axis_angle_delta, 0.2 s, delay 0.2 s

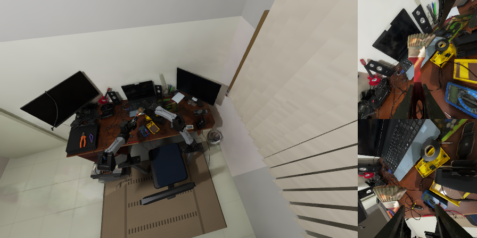R 373 58 189, 40 32 -86, -56 -65 -51, 58. L 344 199 175, 87 -29 -39, -48 -68 -56, 19. Camera -348 -103 1239, 50 -10 -86, -21 -98 -1

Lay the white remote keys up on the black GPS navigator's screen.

right position: -1.8 -5.4 -0.1; rotation: -0.03 0.60 -0.80 5.9; gripper: 5.8
left position: -1.6 6.9 -0.9; rotation: -0.03 0.26 0.97 7.9; gripper: 0.0
